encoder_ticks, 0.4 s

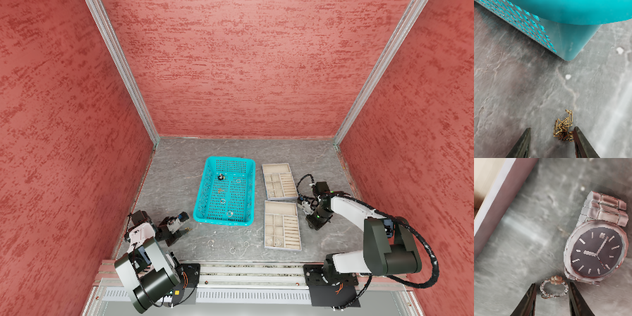R joints 5 81 38 -47 -1 -31, 200 -289 13, 0 0 -100, 59 -81 0, 35. L joints 38 65 19 -42 44 95, 176 298 27, 46 -51 -72, -81 -57 -11, 44. Camera -122 62 880, 63 0 -77, 1 -100 0
2104,2975,2484,1515,2041,1690,35,2480,2783,2267,1576,2546,3131,44

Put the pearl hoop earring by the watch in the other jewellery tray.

2116,2921,2528,1436,2044,1666,22,2474,2785,2268,1576,2534,3126,44
